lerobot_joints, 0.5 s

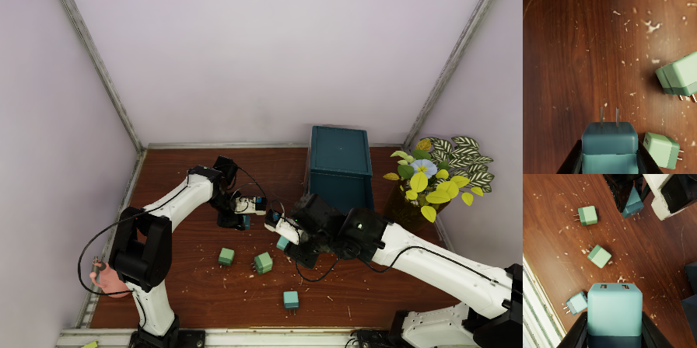R joints 56 78 75 -57 4 -8, 193 -24 222, 32 39 -86, 88 -47 12, 40. L joints -22 105 81 -56 22 69, 323 115 106, 0 -40 -92, -100 2 -1, 40. Camera -122 48 893, 63 1 -78, 1 -100 0
{"right_j1.pos": 56.4, "right_j2.pos": 77.8, "right_j3.pos": 74.7, "right_j4.pos": -57.1, "right_j5.pos": 3.9, "right_j6.pos": -7.8, "right_grip.pos": 41, "left_j1.pos": -22.5, "left_j2.pos": 104.8, "left_j3.pos": 80.7, "left_j4.pos": -56.4, "left_j5.pos": 21.6, "left_j6.pos": 69.1, "left_grip.pos": 41}

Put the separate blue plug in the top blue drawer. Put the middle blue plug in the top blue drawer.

{"right_j1.pos": 44.7, "right_j2.pos": 78.7, "right_j3.pos": 85.3, "right_j4.pos": -64.8, "right_j5.pos": 0.5, "right_j6.pos": -20.6, "right_grip.pos": 26, "left_j1.pos": -22.5, "left_j2.pos": 104.8, "left_j3.pos": 80.7, "left_j4.pos": -56.4, "left_j5.pos": 22.2, "left_j6.pos": 69.2, "left_grip.pos": 26}
